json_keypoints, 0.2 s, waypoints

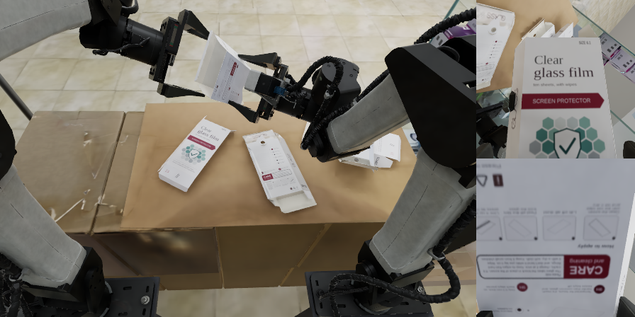R 354 -14 199, 41 91 9, 63 -35 70, 82. L 349 42 232, 9 -88 -48, 63 -32 70, 94. Camera -82 4 550, 58 -3 -82, -4 -100 2
{"right": {"points": [305.2, -123.4, 188.0, 322.1, 3.5, 163.3, 385.7, -32.0, 234.5]}, "left": {"points": [338.6, 147.2, 289.1, 385.0, 23.9, 272.1, 312.8, 60.4, 191.9]}}

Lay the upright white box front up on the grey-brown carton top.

{"right": {"points": [305.5, -123.2, 187.2, 324.4, 2.8, 164.8, 384.2, -31.0, 232.3]}, "left": {"points": [337.2, 141.3, 286.4, 381.8, 17.2, 270.1, 309.3, 54.0, 190.2]}}
